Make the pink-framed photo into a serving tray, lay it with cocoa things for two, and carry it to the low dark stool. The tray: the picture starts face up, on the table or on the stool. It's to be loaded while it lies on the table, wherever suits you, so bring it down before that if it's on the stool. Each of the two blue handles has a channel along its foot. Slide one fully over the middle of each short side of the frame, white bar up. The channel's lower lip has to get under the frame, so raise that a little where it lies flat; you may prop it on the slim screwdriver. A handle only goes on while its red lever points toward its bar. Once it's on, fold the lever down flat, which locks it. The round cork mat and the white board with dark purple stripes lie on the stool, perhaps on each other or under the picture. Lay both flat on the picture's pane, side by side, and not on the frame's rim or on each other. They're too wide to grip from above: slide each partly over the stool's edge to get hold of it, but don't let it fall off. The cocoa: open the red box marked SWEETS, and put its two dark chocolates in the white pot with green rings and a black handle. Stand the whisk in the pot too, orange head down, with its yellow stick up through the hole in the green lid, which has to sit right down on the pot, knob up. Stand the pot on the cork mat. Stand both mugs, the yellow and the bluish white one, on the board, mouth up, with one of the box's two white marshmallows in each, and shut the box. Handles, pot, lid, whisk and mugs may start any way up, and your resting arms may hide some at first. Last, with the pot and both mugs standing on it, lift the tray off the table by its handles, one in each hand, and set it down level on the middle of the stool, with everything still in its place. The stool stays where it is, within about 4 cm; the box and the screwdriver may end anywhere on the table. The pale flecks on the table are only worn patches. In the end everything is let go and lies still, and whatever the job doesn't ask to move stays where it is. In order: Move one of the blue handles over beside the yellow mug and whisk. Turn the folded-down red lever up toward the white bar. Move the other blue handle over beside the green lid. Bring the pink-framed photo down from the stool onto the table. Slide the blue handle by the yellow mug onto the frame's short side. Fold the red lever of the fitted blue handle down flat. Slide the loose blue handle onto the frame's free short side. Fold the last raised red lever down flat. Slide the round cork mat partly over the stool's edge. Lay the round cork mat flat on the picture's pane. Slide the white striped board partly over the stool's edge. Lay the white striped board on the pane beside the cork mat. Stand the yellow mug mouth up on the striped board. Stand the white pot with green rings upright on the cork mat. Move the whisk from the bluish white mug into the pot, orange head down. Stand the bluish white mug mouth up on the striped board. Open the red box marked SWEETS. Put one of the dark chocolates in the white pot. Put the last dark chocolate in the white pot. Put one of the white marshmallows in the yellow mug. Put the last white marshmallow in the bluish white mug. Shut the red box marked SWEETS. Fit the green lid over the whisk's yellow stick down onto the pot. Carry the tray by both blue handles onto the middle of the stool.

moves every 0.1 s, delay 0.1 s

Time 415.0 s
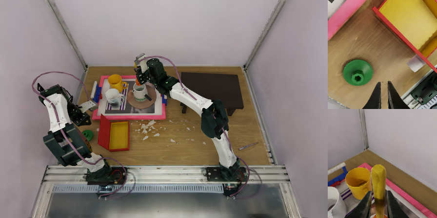C560 R466675408428523566568505573010 L411705347525597499572481433000

R500502500
R500503500
R500503500
R500503500 L498505505501500501500
R500503500 L498509509503500502500
R500503500 L503520507502499502500
R500503500 L508528505501499501500
R500502500 L515524504500498501500
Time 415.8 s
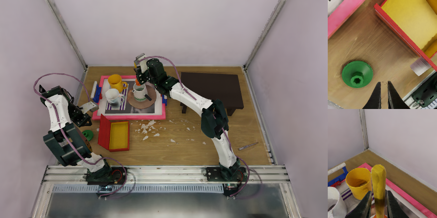C560 R466675408428523566568505573010 L411709347525597498572480434000

L521515506501499501500
L526500510503499502500
L529492511504499502500
L531489511504498502500
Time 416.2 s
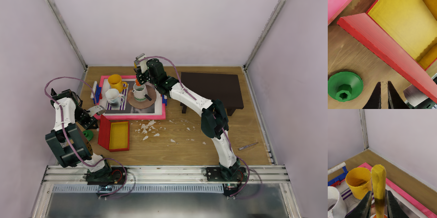C560 R466675408428523565568505573010 L419714346525597496572478434000

L532490511504498501500
L534495511504497500500
L535499511504497500500
L535504511504497499500
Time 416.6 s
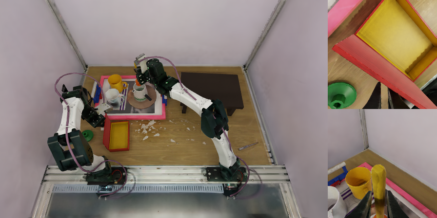C560 R466675408428524565568505573010 L427712348524597497572480434000

L535507512504497499500
L533511512504497499500
L532514513505498499500
L530518513505498499500
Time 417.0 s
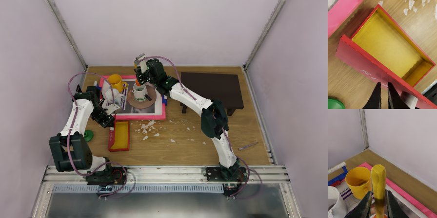C560 R466675408428524565568505573010 L437715349524597497572480434000

L528520514505499499500
L524523512505499499500
L521525512505499499500
L515525511504499499500
